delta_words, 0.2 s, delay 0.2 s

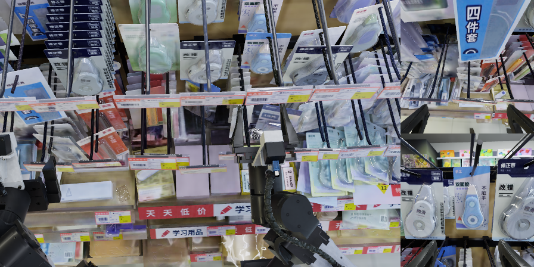R 107 758 336, -5 -31 95, 100 1 6, 73. L -311 802 253, -7 56 83, 100 1 8, 93. Camera 1213, 0 93 36, 100 0 0

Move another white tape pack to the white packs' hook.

R right 41 down 3 away 1 tipnear 1 ccw 7 open 1 L right 0 open 1
